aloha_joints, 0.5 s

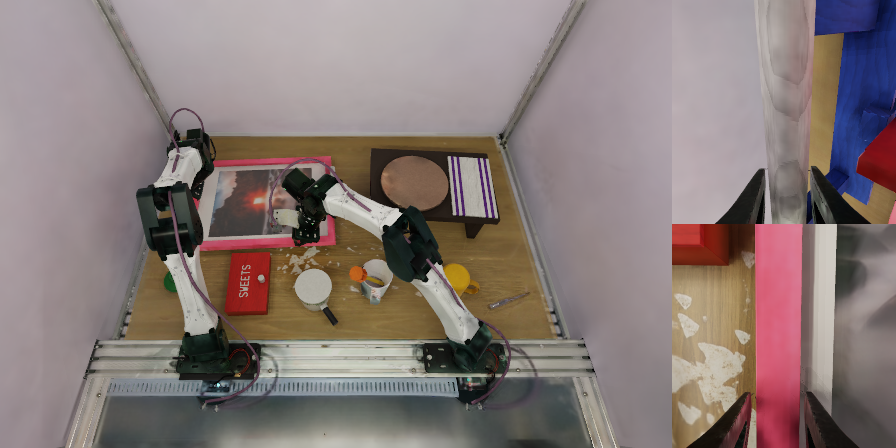R joints 49 139 122 -59 -17 -42, 314 121 45, -6 36 -93, 100 5 -5, 21. L joints 9 128 105 -61 -44 11, 429 488 89, -3 69 -72, -1 -72 -69, 16. Camera -173 16 950, 51 0 -86, 0 -100 0
[0.151, 2.228, 1.832, -1.063, -0.761, 0.198, 0.18, 0.848, 2.420, 2.122, -1.027, -0.291, -0.730, 0.23]

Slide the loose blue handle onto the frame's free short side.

[0.111, 2.250, 1.866, -1.106, -0.776, 0.130, 0.00, 0.845, 2.426, 2.148, -1.065, -0.301, -0.729, 0.11]
